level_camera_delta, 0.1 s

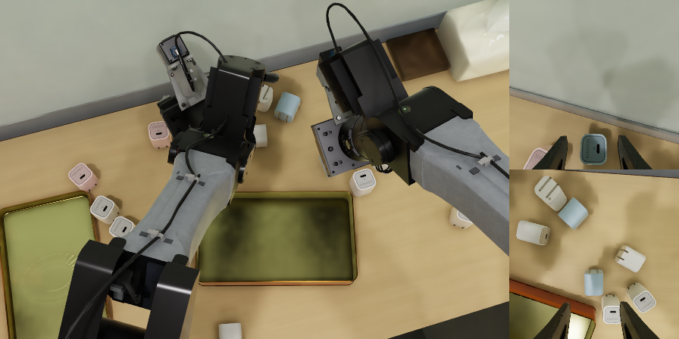R 119 736 292, -11 94 33, 94 -1 35, 49. L -103 767 379, -41 61 67, 85 0 52, 48. Camera 838, 0 95 32, 100 0 0

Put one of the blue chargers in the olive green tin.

R500500500500500500499 L500502500500500500499
